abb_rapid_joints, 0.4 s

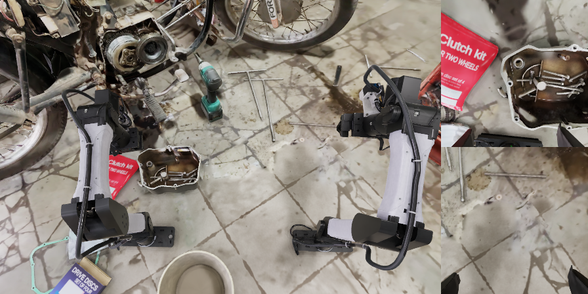R joints -13 76 99 -84 -6 -10, 274 -353 318, 49 0 -87, -1 -100 -1, 92. L joints 11 77 82 -85 4 0, 238 346 223, 18 -2 -98, 18 -98 6, 67. Camera -160 38 960, 49 2 -87, 3 -100 0
T_ROB_R: MoveAbsJ [-12.9,76.5,99.0,-84.3,-5.8,-10.4], vmax, fine, tool0;
T_ROB_R: g_MoveTo 91.8;
T_ROB_L: MoveAbsJ [10.6,77.4,81.8,-85.1,3.5,0.0], vmax, fine, tool0;
T_ROB_L: g_MoveTo 67.3;

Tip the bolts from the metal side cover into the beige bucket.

T_ROB_L: MoveAbsJ [9.3,77.2,72.3,-83.4,1.1,-7.3], vmax, fine, tool0;
T_ROB_L: g_MoveTo 53.4;
